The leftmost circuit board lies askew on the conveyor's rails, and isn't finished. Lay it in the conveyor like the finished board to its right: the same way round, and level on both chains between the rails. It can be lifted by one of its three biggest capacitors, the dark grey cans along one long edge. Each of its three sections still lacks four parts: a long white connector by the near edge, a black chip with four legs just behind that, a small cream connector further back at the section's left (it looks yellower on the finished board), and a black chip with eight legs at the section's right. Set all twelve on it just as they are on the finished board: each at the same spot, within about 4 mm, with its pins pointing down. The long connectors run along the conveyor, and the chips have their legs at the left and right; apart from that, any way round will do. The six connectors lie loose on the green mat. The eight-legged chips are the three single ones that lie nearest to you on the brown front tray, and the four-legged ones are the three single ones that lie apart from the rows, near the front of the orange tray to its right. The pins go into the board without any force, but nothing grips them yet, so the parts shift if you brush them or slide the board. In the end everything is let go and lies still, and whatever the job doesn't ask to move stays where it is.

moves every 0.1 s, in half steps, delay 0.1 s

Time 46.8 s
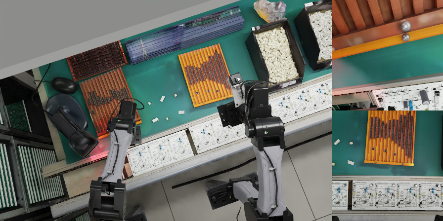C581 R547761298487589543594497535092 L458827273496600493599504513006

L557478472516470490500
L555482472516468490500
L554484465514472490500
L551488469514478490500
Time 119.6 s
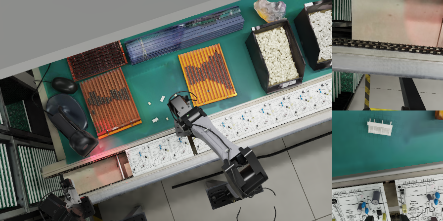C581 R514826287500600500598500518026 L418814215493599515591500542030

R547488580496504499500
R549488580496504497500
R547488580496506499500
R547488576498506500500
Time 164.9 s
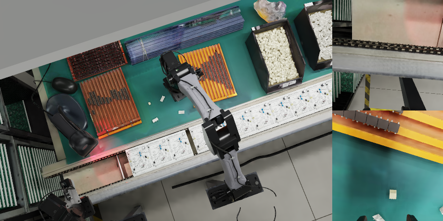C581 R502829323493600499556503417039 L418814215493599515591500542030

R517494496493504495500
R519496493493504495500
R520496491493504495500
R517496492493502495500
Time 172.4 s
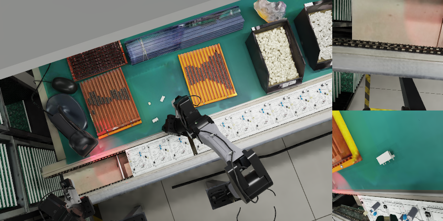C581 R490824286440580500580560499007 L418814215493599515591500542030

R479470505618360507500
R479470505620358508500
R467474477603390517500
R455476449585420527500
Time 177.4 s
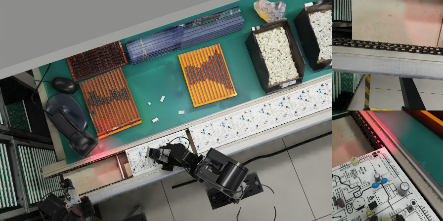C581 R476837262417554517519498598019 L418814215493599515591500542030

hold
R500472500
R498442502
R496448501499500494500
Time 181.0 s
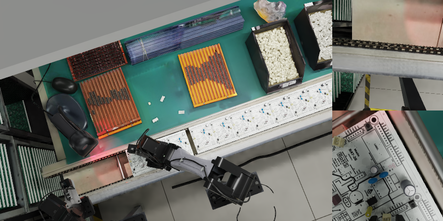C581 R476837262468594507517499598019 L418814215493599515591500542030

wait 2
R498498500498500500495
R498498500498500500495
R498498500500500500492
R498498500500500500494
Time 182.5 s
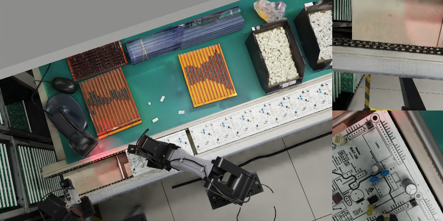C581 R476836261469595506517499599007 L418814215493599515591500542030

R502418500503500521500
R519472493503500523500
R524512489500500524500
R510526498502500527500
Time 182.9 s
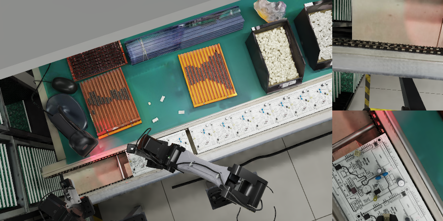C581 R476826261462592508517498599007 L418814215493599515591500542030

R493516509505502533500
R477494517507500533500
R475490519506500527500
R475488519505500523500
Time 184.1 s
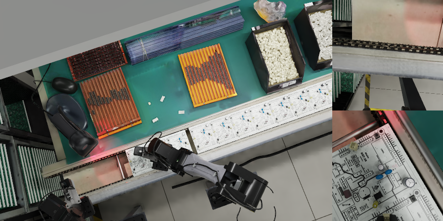C581 R477834261451586510517499598007 L418814215493599515591500542030

R501504506
R501504506
R501504504
hold
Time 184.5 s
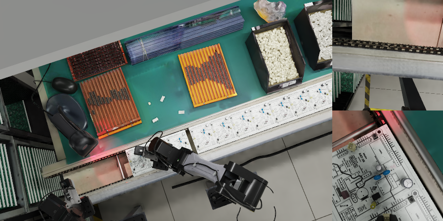C581 R477834261449586510518499598007 L418814215493599515591500542030

hold
hold
hold
hold
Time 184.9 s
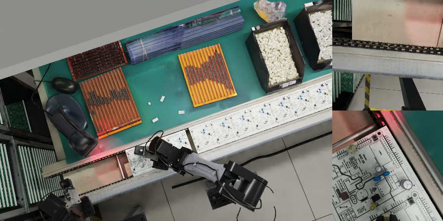C581 R477834261448585510517499599007 L418814215493599515591500542030

hold
R502508500
R502514500
R500518500
R498516502
R495508503
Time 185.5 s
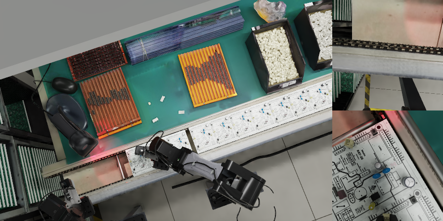C581 R477837261449586509517500599007 L418814215493599515591500542030

R495500503
R498498502
hold
hold
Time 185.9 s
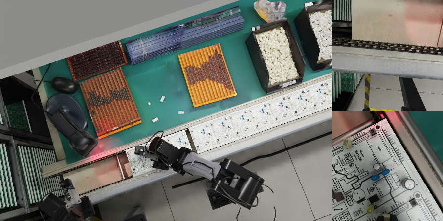C581 R477837261449585509517500599007 L418814215493599515591500542030

R498498502502500500514
R498498502502500500511
R500498502502500500507
R500500502
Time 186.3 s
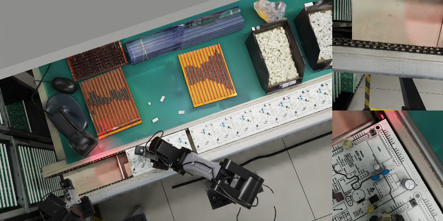C581 R477837261449585509517499599018 L418814215493599515591500542030

hold
hold
R498450502
R498402502
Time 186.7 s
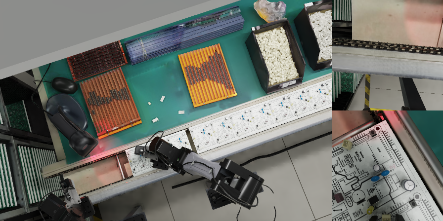C581 R477837261449585509517499599018 L418814215493599515591500542030

R497398520495510495500
R496410540489518492500
R511458546479528479529
R529494539468536469529
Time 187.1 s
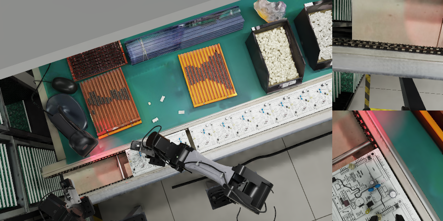C581 R474823266448584512520499598024 L418814215493599515591500542030

R530508533465540464517
R528506532465542466500
R527500536468544467500
R527498538470546467500
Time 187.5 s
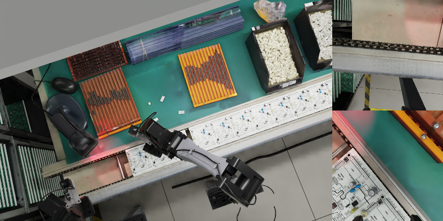C581 R475823274460591507537509593047 L418814215493599515591500542030

R529500537471546465500
R533502537473548464500
R535502538475548462500
R537502536476550460500
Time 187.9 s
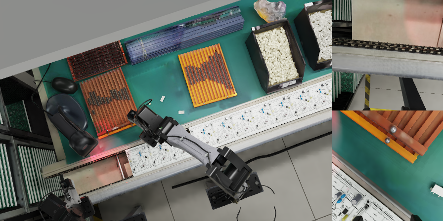C581 R475823282472596503555513582047 L418814215493599515591500542030

R537502536478550460500
R539504534480550459500
R540506528482548459500
R541508522483544461500
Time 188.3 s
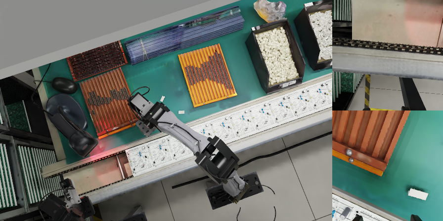C581 R475824291485599500573511568047 L418814215493599515591500542030

R542508514485538465500
R540504502488528472500
R536504499491520476500
R532504501493516481500
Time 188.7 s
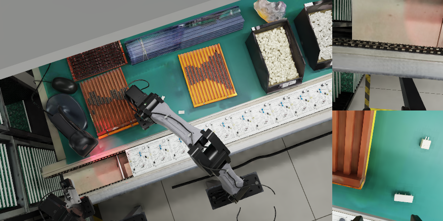C581 R477826295495600497582506556047 L418814215493599515591500542030

R527506506494512483500
R527510508494512483500
R527510508494512483500
R523508507494510485500
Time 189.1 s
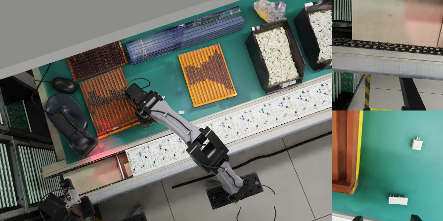C581 R478827297497600497584504554047 L418814215493599515591500542030

R522502501494508485500
R523498497496508487500
R523496493496508487500
R523496493496506487500
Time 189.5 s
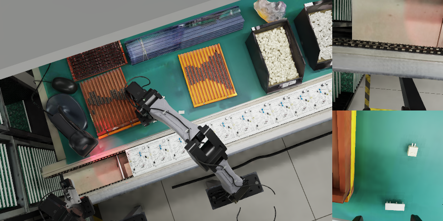C581 R478828298498600496585504552047 L418814215493599515591500542030

R523496493496506487500
R523496493496506487500
R521496493496506489500
R517500494495504491500
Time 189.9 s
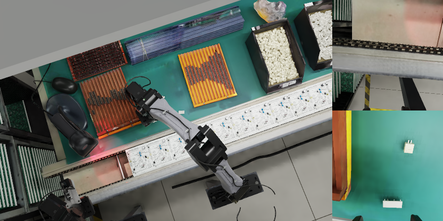C581 R479828298500600496586502551047 L418814215493599515591500542030

R511502496497502493500
R507502497
hold
hold
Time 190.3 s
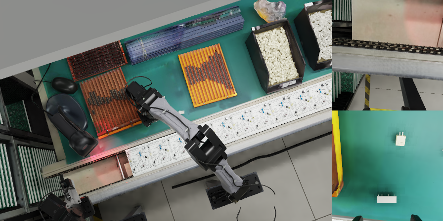C581 R481828297504600494587500550047 L418814215493599515591500542030

hold
hold
R498512498487500494500
R496524497472498486500
R499524496473498488500
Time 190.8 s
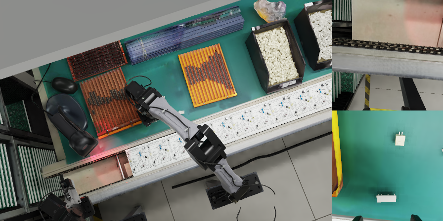C581 R480828298505600493587499550047 L418814215493599515591500542030

R511528481466496485500
R519518470462496482500
R505512477464494487500
R510512473469494489500
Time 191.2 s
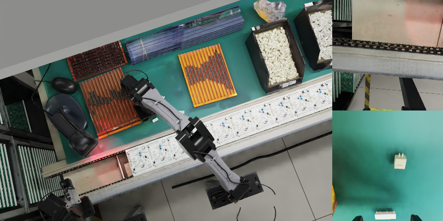C581 R479833301513598482587498549047 L418814215493599515591500542030

R519512466475494492500
R517508468481494495500
R509508477486496500500
R507512479488496500500
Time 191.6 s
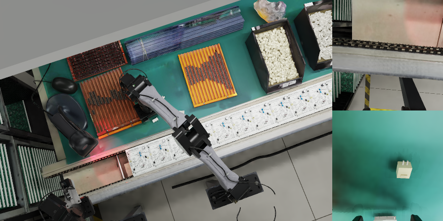C581 R480835300517596476587498550047 L418814215493599515591500542030

R507516481488496500500
R507516481488496500500
R505514482490496501500
R505514482490496501500
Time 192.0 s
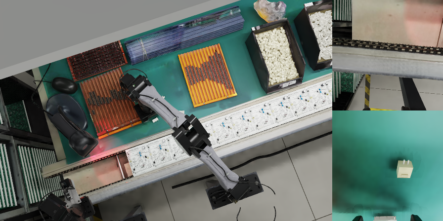C581 R480835299517595475587498550047 L418814215493599515591500542030

R505514482490496501500
R505514482490496501500
R505514482490496501500
R502510486492498501500
R499506492
R498504498
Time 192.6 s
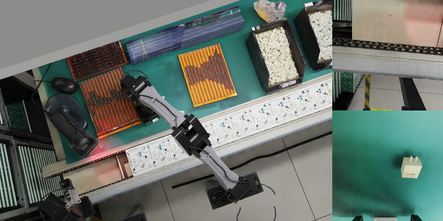C581 R481836297518594472586499551047 L418814215493599515591500542030

R500504498
hold
hold
hold
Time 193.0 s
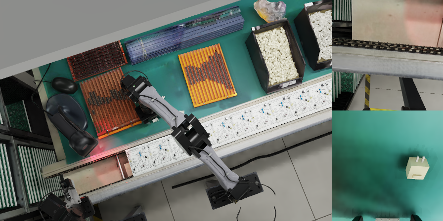C581 R481837297517594471586500551047 L418814215493599515591500542030

hold
R500500502500500500495
R500500502500500500495
R500500502502500500492
R498500502502500500492
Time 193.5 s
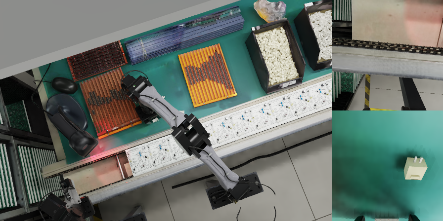C581 R481837297517594471586500551042 L418814215493599515591500542030

R498500502502500500492
R496500501502500502492
R496500501500500502492
R496500499500500502492
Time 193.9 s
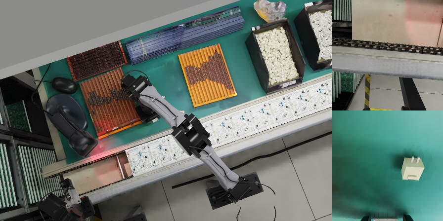C581 R482837297518594471586500551031 L418814215493599515591500542030

R496500499500500502492
R496500499500500502492
R496500499500500502492
R496500499500500502492
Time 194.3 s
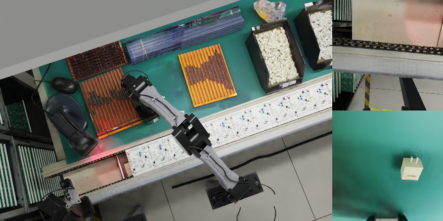C581 R482837297518594471586500551023 L418814215493599515591500542030

R496500499500500502495
R496500499500500502495
R494450501507500507506
R492402503514500514500
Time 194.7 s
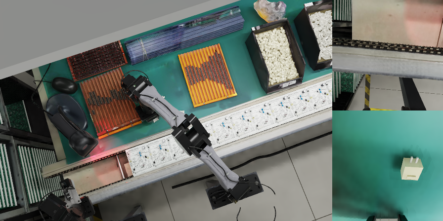C581 R482837297518594471586500551023 L418814215493599515591500542030

R499380492518502513500
R511362483523502509500
R521388471529504508500
R526426461535506507500
